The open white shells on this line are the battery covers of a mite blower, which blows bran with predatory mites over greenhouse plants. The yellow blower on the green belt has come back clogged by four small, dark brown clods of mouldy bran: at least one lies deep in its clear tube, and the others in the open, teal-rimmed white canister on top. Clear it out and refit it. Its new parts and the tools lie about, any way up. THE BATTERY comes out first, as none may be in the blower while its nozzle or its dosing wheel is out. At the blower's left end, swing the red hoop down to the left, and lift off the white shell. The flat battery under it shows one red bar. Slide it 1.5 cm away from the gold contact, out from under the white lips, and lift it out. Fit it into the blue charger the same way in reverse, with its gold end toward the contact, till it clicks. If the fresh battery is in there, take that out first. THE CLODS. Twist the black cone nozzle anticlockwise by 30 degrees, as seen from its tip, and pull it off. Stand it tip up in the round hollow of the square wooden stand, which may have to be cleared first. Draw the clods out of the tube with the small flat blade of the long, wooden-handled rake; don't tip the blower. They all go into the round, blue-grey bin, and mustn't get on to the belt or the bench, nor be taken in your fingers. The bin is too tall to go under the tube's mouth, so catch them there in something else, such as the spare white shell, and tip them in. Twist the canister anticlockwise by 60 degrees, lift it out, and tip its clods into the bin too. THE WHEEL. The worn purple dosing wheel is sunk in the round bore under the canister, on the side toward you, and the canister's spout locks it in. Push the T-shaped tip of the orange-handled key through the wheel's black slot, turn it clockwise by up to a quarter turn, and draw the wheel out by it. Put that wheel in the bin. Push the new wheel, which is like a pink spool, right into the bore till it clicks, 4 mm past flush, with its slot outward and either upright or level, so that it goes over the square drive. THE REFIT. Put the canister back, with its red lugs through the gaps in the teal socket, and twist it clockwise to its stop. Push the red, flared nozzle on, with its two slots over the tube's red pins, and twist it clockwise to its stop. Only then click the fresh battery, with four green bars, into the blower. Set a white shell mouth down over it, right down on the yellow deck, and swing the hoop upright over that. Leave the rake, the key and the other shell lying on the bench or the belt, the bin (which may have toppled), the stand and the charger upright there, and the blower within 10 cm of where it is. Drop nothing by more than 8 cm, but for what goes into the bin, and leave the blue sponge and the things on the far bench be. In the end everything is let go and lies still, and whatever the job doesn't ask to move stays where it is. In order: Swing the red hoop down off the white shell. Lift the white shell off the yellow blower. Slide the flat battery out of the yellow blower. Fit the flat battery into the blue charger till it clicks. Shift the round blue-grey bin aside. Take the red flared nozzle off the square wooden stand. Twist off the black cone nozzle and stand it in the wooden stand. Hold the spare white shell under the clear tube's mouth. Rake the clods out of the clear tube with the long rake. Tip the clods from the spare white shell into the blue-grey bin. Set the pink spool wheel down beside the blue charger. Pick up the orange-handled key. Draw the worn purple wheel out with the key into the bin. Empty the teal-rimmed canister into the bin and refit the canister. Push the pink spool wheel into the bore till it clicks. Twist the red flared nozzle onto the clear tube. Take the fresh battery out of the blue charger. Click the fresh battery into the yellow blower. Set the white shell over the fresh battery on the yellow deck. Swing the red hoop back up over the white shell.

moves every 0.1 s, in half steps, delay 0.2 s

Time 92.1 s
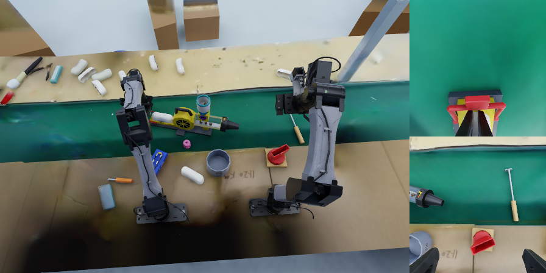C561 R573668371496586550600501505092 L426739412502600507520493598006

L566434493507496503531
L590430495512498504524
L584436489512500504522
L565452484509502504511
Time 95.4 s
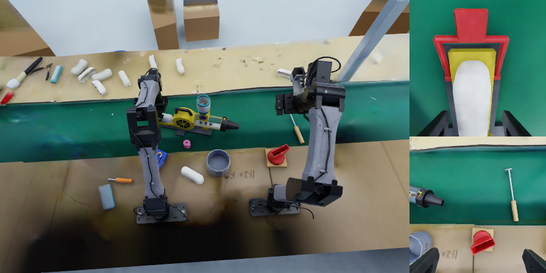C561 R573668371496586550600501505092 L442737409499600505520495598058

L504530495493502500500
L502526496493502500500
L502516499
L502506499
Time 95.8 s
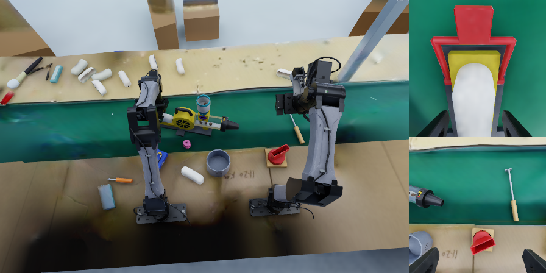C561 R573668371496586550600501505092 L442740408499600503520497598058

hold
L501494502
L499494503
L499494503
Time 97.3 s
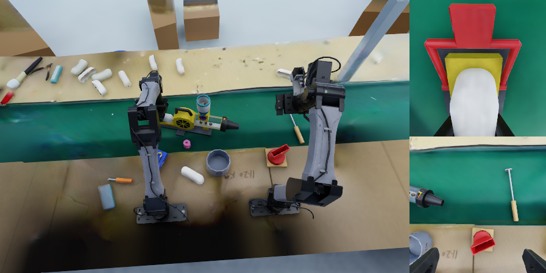C561 R573668371496586550600501505092 L442741409499600502520498598035

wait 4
L500490493497500499490
L502480487495500499490
L502470487
L501460490
L501454490
L501454490
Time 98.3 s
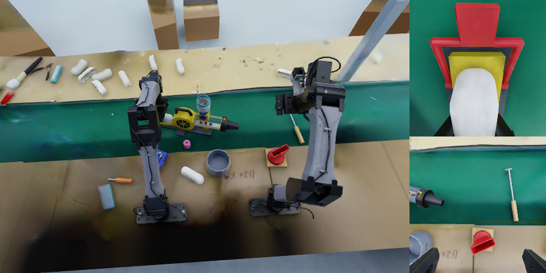C561 R573668371496586550600501505092 L442740408499600501520500598035

L500446493
L500438496
L480432494504492500490
L460438484506484499490
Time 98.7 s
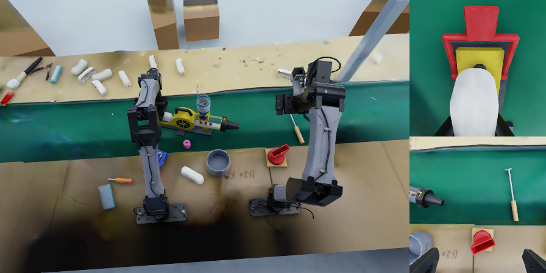C561 R573668371496586550600501505092 L442737407499600499520501598035

L419456467503474498490
L381462457503466498490
L355478445502462499490
L350492441501464497490
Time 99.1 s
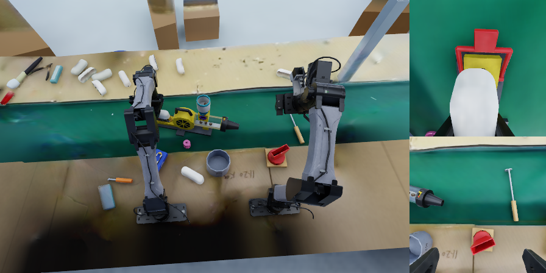C561 R573668371496586550600501505092 L436732406499600500514500599035

L356498439503466498490
L357496444507468500490
L361500451514468503490
L364504456515468505490
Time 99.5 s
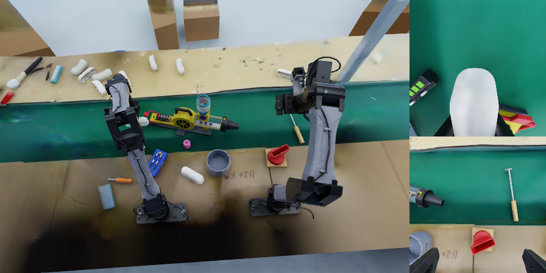C561 R573668371496586550600501505092 L411734395501600495491505600035

L388516469515472505490
L411522484515476505490
L448540499512486504490
L474552507508494502490
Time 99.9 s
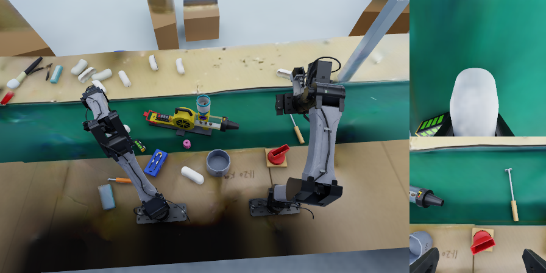C561 R573668371496586550600501505092 L391737386501600497474503597035

L489552509505498501490
L491546508
L494542506503498498490
L494540506
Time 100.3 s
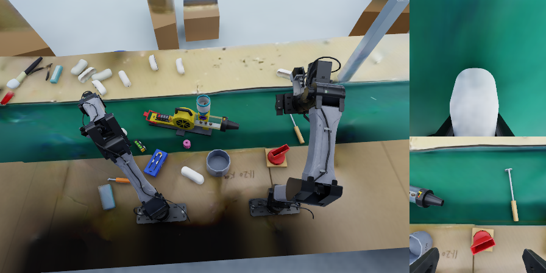C561 R573668371496586550600501505092 L386742384499600499470501595035

L494532506
L497526502
L497520502
L496518505501498497490
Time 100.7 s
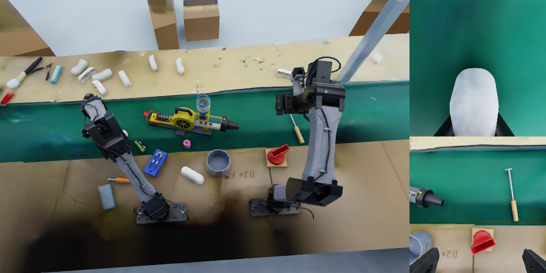C561 R573668371496586550600501505092 L386746384499600499470501595035

L494514506502498499514
L494512506503498498514
L494508506503498498512
L494508506
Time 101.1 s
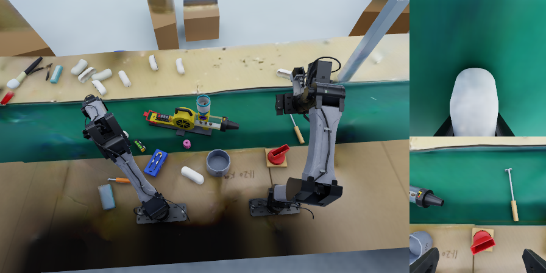C561 R573668371496586550600501505092 L387747383500600498470502595041

L494506506
L494504506
L497498507
L498494508
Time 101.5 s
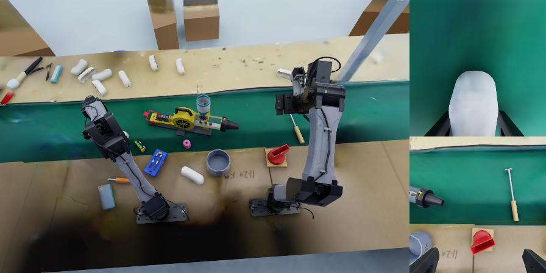C561 R573668371496586550600501505092 L386749383500600498469502595047

L499494505
L500496504
hold
hold
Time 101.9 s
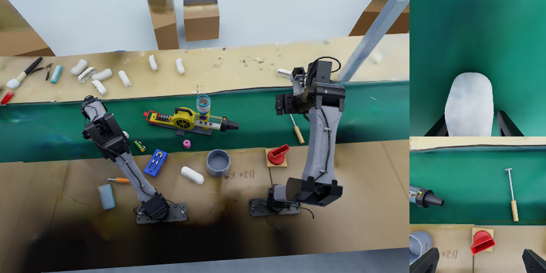C561 R573668371496586550600501505092 L386749384500600499469501595047

hold
L505484492497500499500
L509470488493500497500
L511454487493500497500
L513442483492500495500
L516440476492500495500
L518434475492500495500
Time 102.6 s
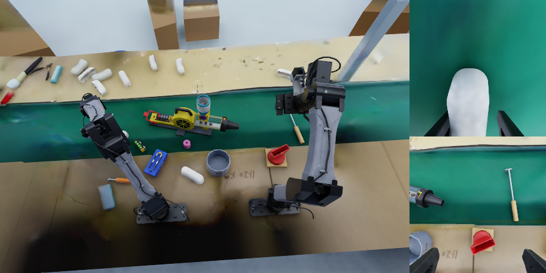C561 R573668372496586550600501505092 L385745385499600501469499595047

L525430480493504497500
L529422487495508499500
L560418506497516499500
L587416520498526501500
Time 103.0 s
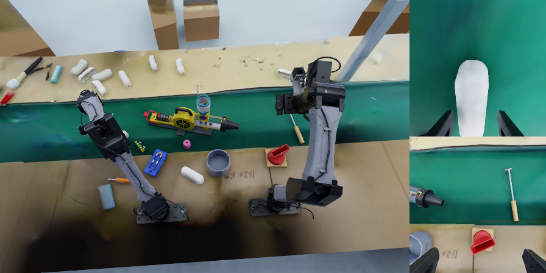C561 R573668372496586550600501505092 L385740385500600499469501595047

L627426540500534500500
L650438552501538502500
L659452551501538502500
L657462543500536500500
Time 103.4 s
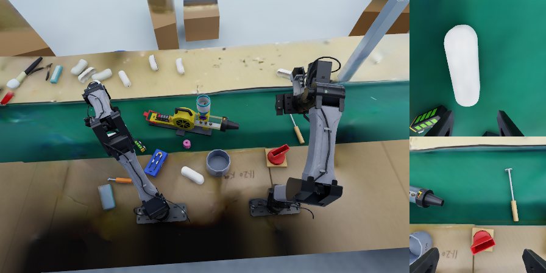C561 R573668372496586550600501505092 L396734392500600500480500598047

L655462533498534501500
L653460525497534499500
L640454519496530500500
L627454513493528500500
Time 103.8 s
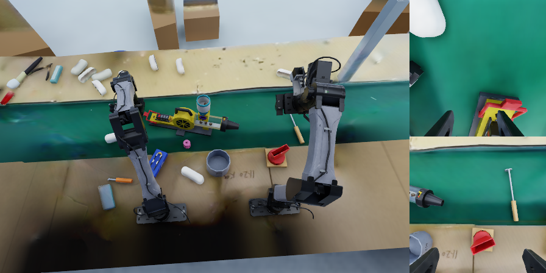C561 R573668372496586550600501505092 L421733402500600501503499600047

L597468507491520501500
L574490500488514500500
L543508486484506500500
L523510477484502500500
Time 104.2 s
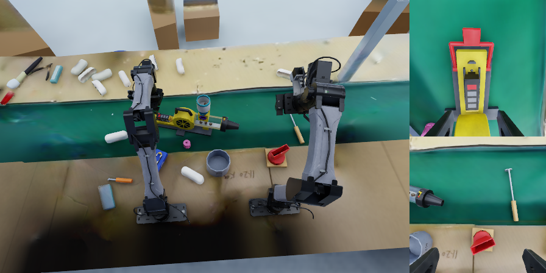C561 R573668372496586550600501505092 L440724410499600507519494598047

L511506472487500501500
L510502473488500500500
L511502475488500500500
L511502475488500500500
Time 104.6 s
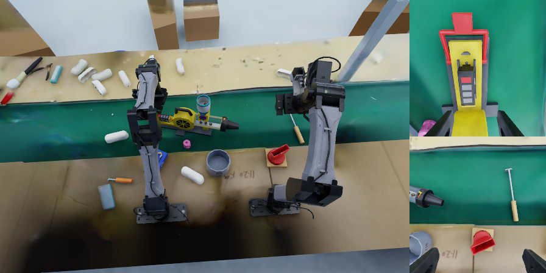C561 R573668372496586550600501505092 L443725411500600505521496598047

L510502478491500501500
L510502485493500500500
L507502491
L502502492
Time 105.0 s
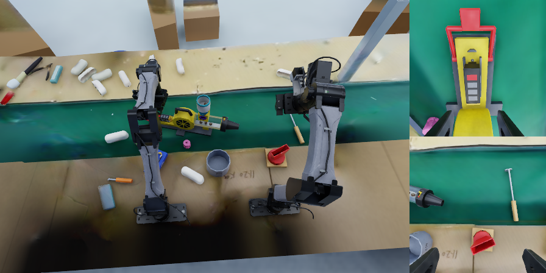C561 R573668372496586550600501505092 L444726409500600501521499598047

hold
hold
hold
L497518514508500502500
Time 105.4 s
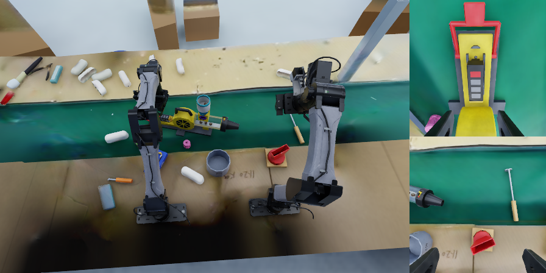C561 R573668372496586550600501505092 L445726408500600500521500598047

L492534526514498503500
L491548528516498504500
L492544537521498504500
L492536530518500503500
L493528523514500503500
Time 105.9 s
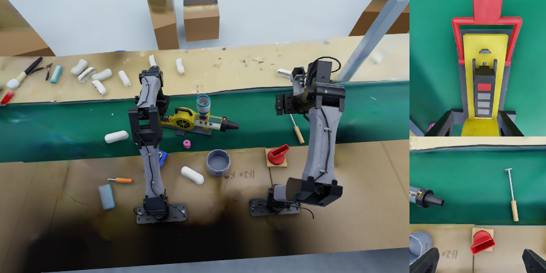C561 R573668372496586550600501505092 L445735405500600495521505598047

L494510525514500503500
L493496527515500505500
L493492527515500505500
L493492527516500504500
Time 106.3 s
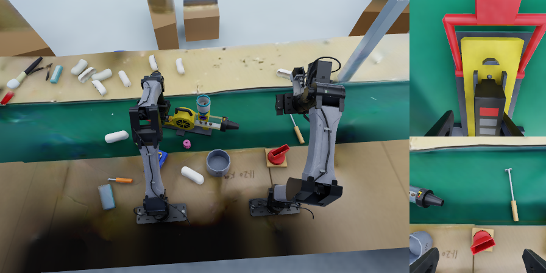C561 R573668372496586550600501505092 L445741405500600494520506598047

L493492527516500504500
L493492527515500505500
L493492527514500503500
L495492522511500503500
L496492509505500501500
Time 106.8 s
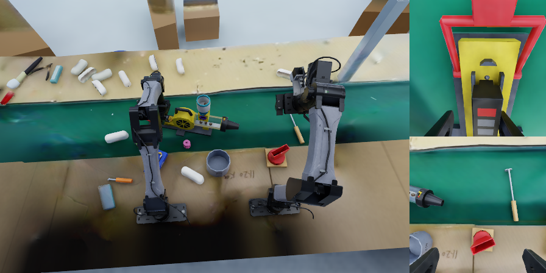C561 R573668372496586550600501505092 L444741406500600497520503598047

L498492501
L498492497
L500492496
L500492496
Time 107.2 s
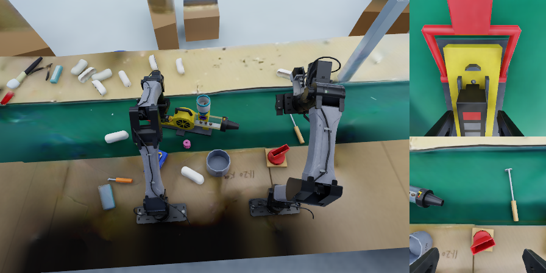C561 R573668372496586550600501505092 L444741408499600501520499598047

L500492496
L501492497
L501494497
L500496496
L500496496
L500498496
L500498496
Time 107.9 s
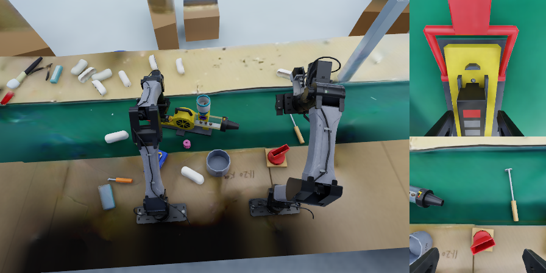C561 R573668372496586550600501505092 L444740409499600501520499598047

L500500496
L500500496
L500500496
hold
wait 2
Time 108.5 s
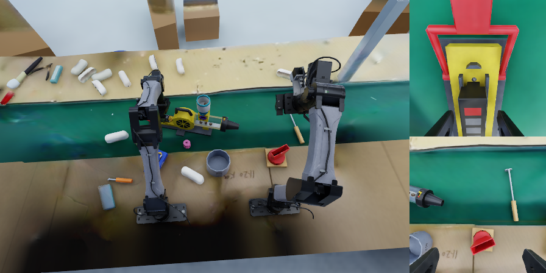C561 R573668372496586550600501505092 L444740408499600501520499598047

hold
L499500503500500500460
L499500503500500500460
L499500503500500500474
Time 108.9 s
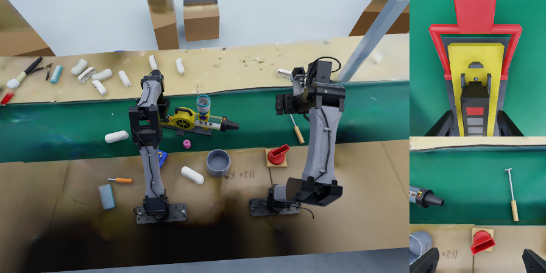C561 R573668372496586550600501505092 L444740408499600500520500598037

L500502500500500500479
L499502503500500500479
L501502502500500500479
hold
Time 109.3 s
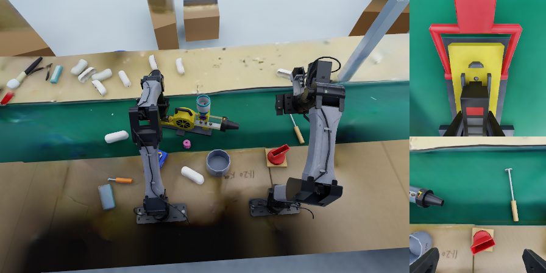C561 R573668372496586550600501505092 L444740408499600500520500598022

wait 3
L487500506503500505508
L475498508504500511500
L468498510504500511500
L467498511504500511500
L461498512504500511500
L453498514504500511500
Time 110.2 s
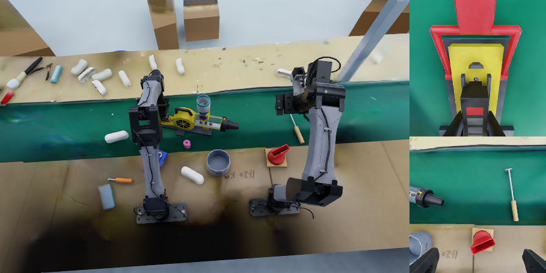C561 R573668372496586550600501505092 L444740408498600500520500598023

L447496516504500511500
L440496520506498513500
L443496518507496512500
L453496514506498510500
L477500509502500503500
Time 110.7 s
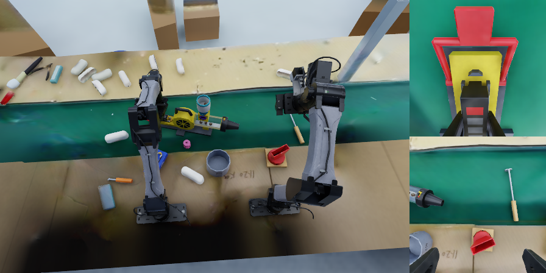C561 R573668372496586550600501505092 L441739409497600501520500598023

L493502504502502499500
L499506503501502497500
L507510500500504496500
L505510501
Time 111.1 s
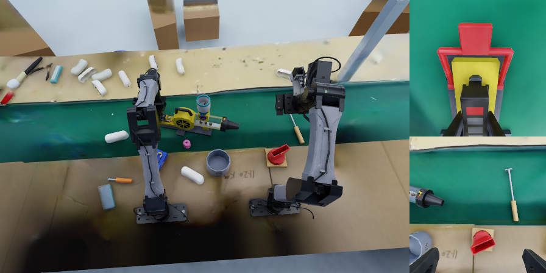C561 R573668372496586550600501505092 L440738409497600501520500598023

L505510501
L505510501
L505510501
L505510501
L504510500
L503510501
L503510501
L500508500
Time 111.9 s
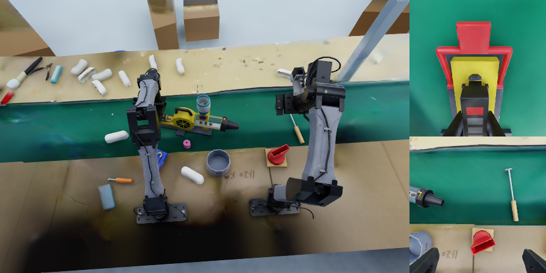C561 R573668372496586550600501505092 L440738409498600501521499598023

L500508500
L500508500
L500508500
L498508501
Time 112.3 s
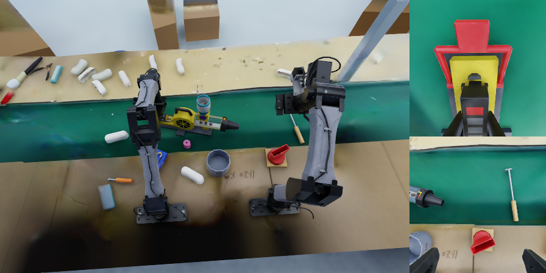C561 R573668372496586550600501505092 L441738409498600501521499598023

L498506501
L497506502
L498504501
L498504501
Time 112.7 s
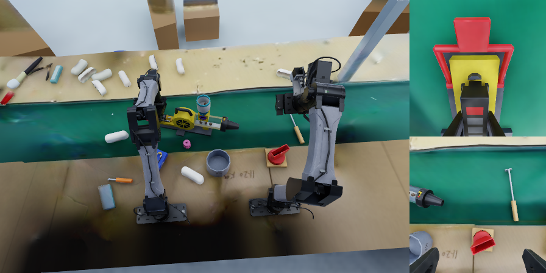C561 R573668372496586550600501505092 L441739409499600501521499598023

hold
hold
hold
hold
hold
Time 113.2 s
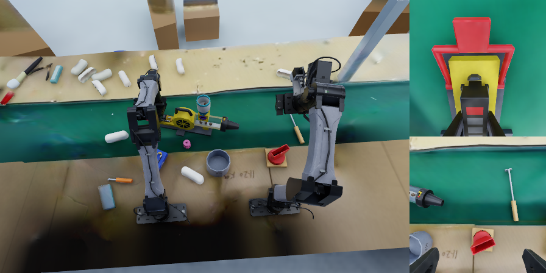C561 R573668372496586550600501505092 L441739409499600501521500598023

hold
L498494501
L498488501
L498484501
L498478501
L498474501501498502500
L498470501
L498470501
L498472501
L498474501
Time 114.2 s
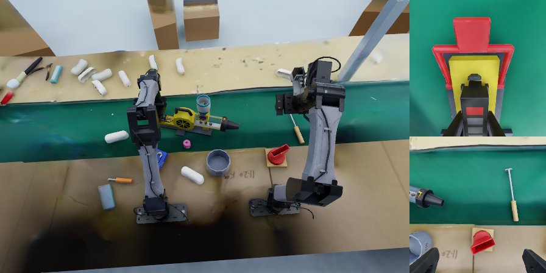C561 R573668372496586550600501505092 L441739409499600501521500598023

L498476501
L498476501
L498476501
L498478501
L499486494
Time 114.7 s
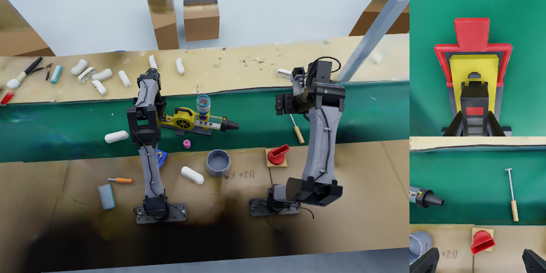C561 R573668372496586550600501505092 L441738409499600501521499598023

L500492488
L499494491
L499494494
L498494497
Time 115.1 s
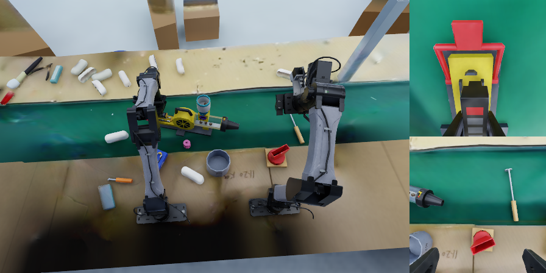C561 R573668372496586550600501505092 L441736410498600502521498598023

L497494499
L498494501
L498494501
L498494501
L498496501
L498496501
L498494501
L498496501
L500496500
L500496500
L500496500
L500496500
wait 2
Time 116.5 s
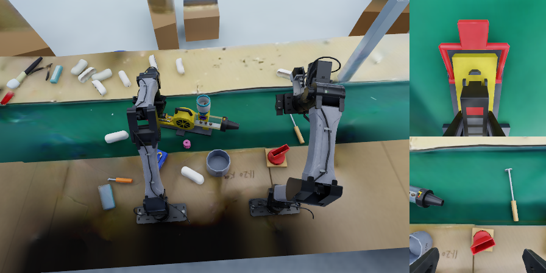C561 R573668372496586550600501505092 L441736409498600501521500598023

hold
hold
L500504500
hold
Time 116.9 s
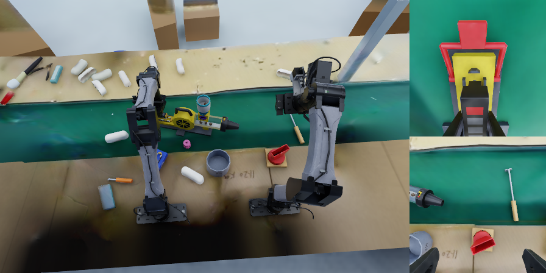C561 R573668372496586550600501505092 L441735409498600501521499598023

hold
L500488500500500500490
L501474497499498498490
L500464493506488499490
L500454488513480499490
L499472456511472498490
L500496437511468498490
